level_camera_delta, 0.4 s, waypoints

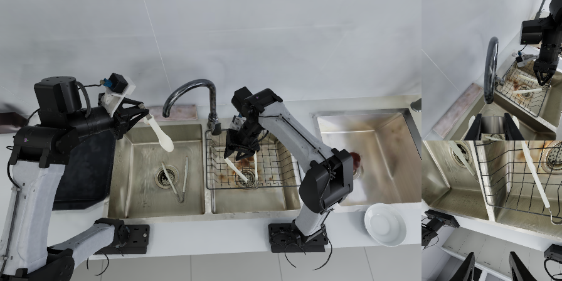R 65 721 234, -38 85 -36, 92 37 -10, 42. L -185 516 298, 68 50 53, 62 1 -79, 26. Camera 885, -1 93 37, 100 1 0

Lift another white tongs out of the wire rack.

R522526490514471488501 L525461533506511499494
